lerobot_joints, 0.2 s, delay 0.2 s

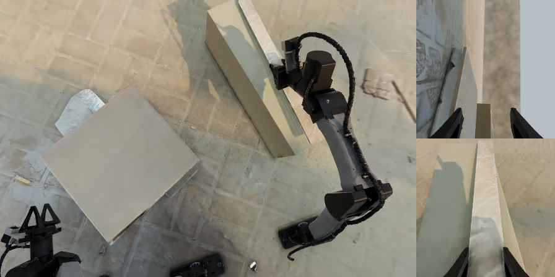R joints -5 122 115 -30 -6 -7, 604 -259 229, 81 3 -59, 6 -100 3, 40. L joints 61 137 86 49 70 -90, 402 622 144, 99 -16 -1, 2 2 100, 54. Camera 348 99 890, 14 -9 -99, -32 -95 4
{"right_j1.pos": -5.2, "right_j2.pos": 122.3, "right_j3.pos": 115.5, "right_j4.pos": -29.8, "right_j5.pos": -6.0, "right_j6.pos": -6.8, "right_grip.pos": 43, "left_j1.pos": 61.1, "left_j2.pos": 136.6, "left_j3.pos": 85.9, "left_j4.pos": 49.3, "left_j5.pos": 70.2, "left_j6.pos": -90.1, "left_grip.pos": 58}

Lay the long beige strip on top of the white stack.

{"right_j1.pos": -5.0, "right_j2.pos": 122.2, "right_j3.pos": 108.2, "right_j4.pos": -21.3, "right_j5.pos": -12.3, "right_j6.pos": -8.7, "right_grip.pos": 28, "left_j1.pos": 61.1, "left_j2.pos": 136.6, "left_j3.pos": 85.9, "left_j4.pos": 49.3, "left_j5.pos": 70.2, "left_j6.pos": -90.1, "left_grip.pos": 59}
